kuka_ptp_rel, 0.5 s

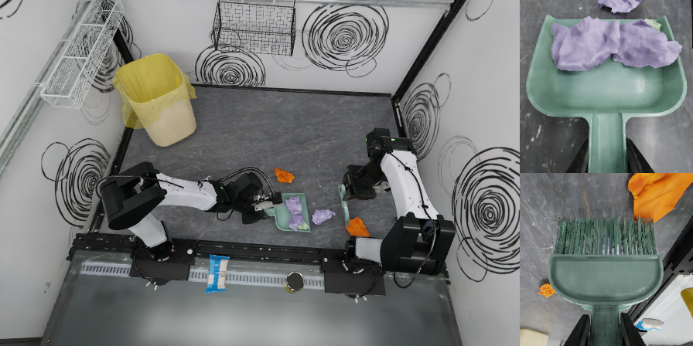R joints -2 72 59 -81 -17 80, 179 -263 153, -5 29 -96, -99 -13 1, 23. L joints -59 91 36 -1 13 18, 143 -18 42, 9 -60 -79, -99 -13 -1, 26. Camera -198 -13 945, 48 2 -88, 6 -100 1

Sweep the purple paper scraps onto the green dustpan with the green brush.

R: PTP_REL {A1 0.29, A2 0.04, A3 -1.50, A4 1.04, A5 0.31, A6 0.25}
R: GRIP(0.0)
L: PTP_REL {A1 0.45, A2 3.20, A3 -2.94, A4 6.10, A5 0.70, A6 -0.26}
L: GRIP(0.0)
